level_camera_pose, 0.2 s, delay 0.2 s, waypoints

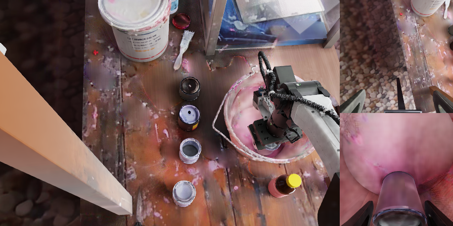R 263 810 240, 3 100 -8, 96 0 28, 71. L -309 546 240, 10 89 44, 99 -2 -17, 94. Camera 863, 0 93 37, 100 0 0
R566703310503600492596500528071 L423637310510589544599498483094

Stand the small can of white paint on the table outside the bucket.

R566695310502600493596500528045
